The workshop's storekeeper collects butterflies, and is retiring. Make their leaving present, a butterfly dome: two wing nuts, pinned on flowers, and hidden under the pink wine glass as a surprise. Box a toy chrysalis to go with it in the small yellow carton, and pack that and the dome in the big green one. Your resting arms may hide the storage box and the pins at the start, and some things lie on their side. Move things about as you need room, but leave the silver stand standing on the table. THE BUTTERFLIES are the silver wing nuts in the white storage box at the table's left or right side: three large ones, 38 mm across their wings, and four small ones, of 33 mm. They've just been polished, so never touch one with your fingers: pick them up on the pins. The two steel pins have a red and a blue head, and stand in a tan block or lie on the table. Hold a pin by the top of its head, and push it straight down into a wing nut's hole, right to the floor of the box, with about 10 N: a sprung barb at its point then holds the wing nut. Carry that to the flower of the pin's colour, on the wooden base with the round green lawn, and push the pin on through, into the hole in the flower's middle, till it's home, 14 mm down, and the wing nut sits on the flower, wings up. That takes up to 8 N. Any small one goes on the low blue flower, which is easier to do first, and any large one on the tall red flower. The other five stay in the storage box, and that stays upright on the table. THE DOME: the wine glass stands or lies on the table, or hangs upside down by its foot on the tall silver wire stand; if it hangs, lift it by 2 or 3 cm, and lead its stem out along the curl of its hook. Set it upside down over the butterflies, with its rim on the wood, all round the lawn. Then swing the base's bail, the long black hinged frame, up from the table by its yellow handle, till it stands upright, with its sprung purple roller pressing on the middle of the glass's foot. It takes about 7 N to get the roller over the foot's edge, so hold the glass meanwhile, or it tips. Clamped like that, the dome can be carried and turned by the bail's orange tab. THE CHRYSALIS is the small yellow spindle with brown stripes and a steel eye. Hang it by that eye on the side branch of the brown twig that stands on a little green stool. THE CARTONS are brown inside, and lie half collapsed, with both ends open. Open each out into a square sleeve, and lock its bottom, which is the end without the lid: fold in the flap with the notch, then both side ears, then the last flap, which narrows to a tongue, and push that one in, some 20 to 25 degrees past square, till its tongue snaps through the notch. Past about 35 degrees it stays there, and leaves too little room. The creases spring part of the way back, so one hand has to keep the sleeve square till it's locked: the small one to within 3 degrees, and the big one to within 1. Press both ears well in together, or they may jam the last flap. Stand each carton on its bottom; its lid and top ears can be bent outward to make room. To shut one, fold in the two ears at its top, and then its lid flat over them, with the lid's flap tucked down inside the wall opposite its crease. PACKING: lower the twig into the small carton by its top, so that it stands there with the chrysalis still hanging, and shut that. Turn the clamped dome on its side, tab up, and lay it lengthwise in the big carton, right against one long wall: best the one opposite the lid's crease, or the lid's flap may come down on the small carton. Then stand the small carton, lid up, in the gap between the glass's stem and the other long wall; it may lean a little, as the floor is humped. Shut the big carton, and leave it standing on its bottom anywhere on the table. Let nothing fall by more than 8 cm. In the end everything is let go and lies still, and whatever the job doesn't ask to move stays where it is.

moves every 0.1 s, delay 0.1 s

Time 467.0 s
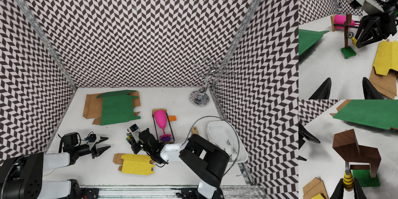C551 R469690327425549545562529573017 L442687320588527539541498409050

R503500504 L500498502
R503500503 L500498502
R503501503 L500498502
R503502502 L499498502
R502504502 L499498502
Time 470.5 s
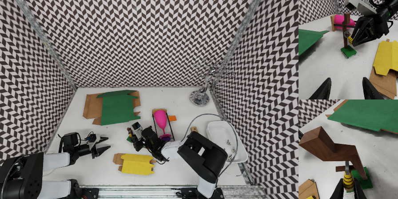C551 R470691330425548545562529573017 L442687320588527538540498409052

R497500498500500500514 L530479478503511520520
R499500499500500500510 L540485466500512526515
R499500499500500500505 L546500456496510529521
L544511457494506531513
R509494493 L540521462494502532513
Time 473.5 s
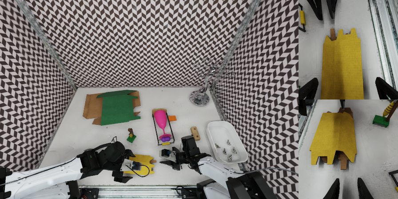C551 R513696300417555511510496599030 L478688289558581507489516402091

R500501491495499501500 L501499506502498500500
R500501491495499501500 L502499505
R500501491495499501500 L502499505
R500501491495499501500 L502499505
R500501491495499501500 L501499506502498500500
R500501491495499501500 L501499506502498500500
R500501491495499501500 L501499505
R501501492496499501500 L502498504
R501501494497500501500 L502498505
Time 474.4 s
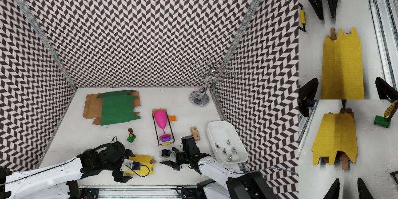C551 R513696298417555509509498600030 L478688289558581507489516402091

R501501496 L502498505
R501500497 L502498505
L502498504
L502498505
L502498505
L502498505
L502498504
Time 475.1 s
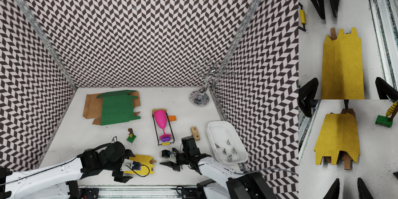C551 R513696298417555508509499600030 L478688289558581507489516402091

L502498504
L502498504
L502498504
L502498504
L502498503
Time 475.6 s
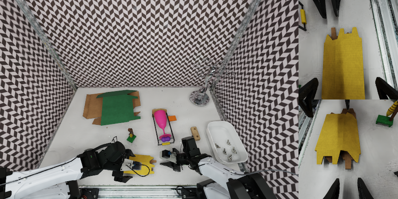C551 R513696297417555508509500600030 L478688289558581508490517402091

L502498502
L502498502
L501499501
hold
R493504500
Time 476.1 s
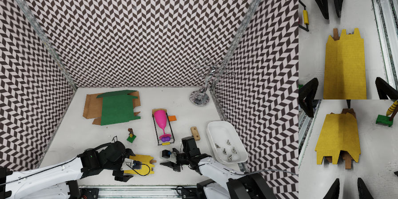C551 R513696297417555508509500600030 L478688290558581509491518402091

R488506500
R485508501
R486507506
R489505510504502499500
R490505511504502499500
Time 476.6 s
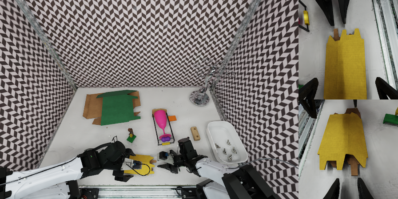C551 R509698295416554504507504600030 L478688290558581509491518402091

R491505510504502498500
R491506509504502498500
R491506509504503498500
R494505509504503499500
R497503508504503499500
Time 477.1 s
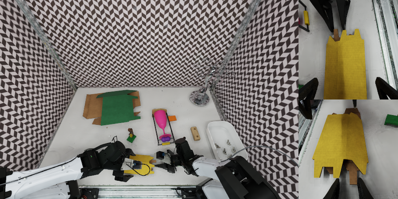C551 R506700296416554504507503600030 L478688290558581509491518402091

R498501509504502499500
R498501508504502498500
R499502507504502498500
R499502507503501498500
R499501506503501499500
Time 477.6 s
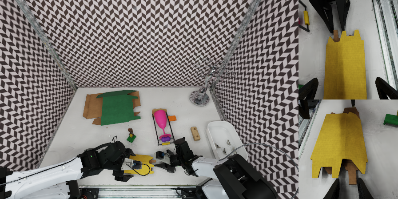C551 R506700296416554506508503600030 L478688290558581509491518402091

R499501506503501499500
R499501506503501499500
R499501506503501499500
R499501506503501498500
R499501506503501499500
R499501506503501499500
R499501505503501499500
R499501505503501499500
R499501505503501498500
R499501504502501498500
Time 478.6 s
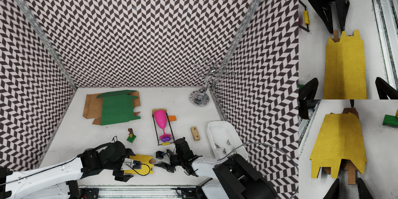C551 R505700297416554506509502600030 L478688290558581509491518402091

R499502504
R499501504
R499501504
R499501504
R499501504
R499501504
R499501504
R499501503
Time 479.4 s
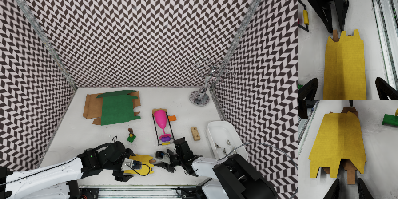C551 R506700297416554507509501600030 L478688290558581509491518402091

R499500503
R499500503
R499499503
R499499503
R499499502
R499499502
R499499502501500501494
R499499502501500501494
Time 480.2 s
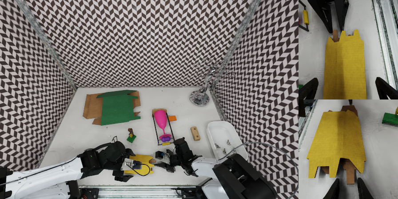C551 R506701297417555507509501600028 L478688290558581509491518402091

R499499502501500501488
R499499502501500500488
R499499502501500500488
R499499502501500500491
R499499502501500500493
